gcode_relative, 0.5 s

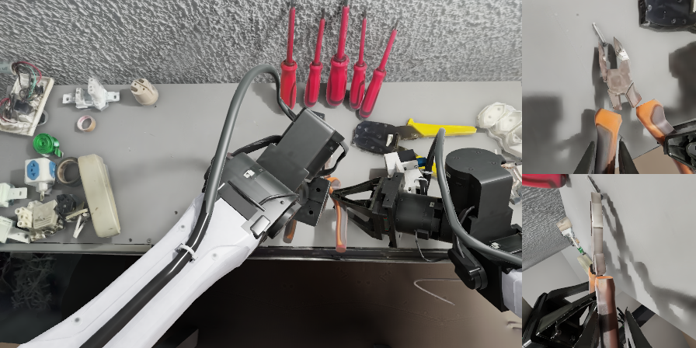R 367 -52 61, 19 87 -45, -48 -32 -82, 23. L 377 10 58, 19 -27 -95, -29 -94 20, 19. Camera 271 37 629, 22 6 -97, 7 -100 -5

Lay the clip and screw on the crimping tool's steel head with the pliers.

T1 G91 G1 X2.4 Y-1.4 Z-2.0 A-0.2 B1.6 C2.4 S0.0
T2 G91 G1 X1.7 Y-9.4 Z-1.3 A0.1 B1.4 C7.0 S0.1
